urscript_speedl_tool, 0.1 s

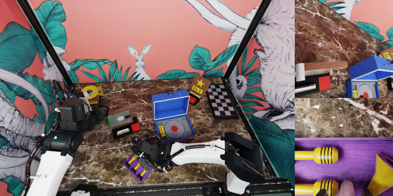R -27 780 255, -36 88 31, 67 1 74, 33. L -188 542 380, 29 51 81, 77 -63 12, 27. Camera 827, -1 78 63, 100 1 0

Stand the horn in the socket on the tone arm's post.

speedl(in_tool([0.024, 0.005, -0.103, 0.00, 0.00, 0.00]), a=5) # right
rq_move(164) # right
speedl(in_tool([0.000, 0.000, 0.000, 0.00, 0.00, 0.00]), a=5) # left
rq_move(186) # left
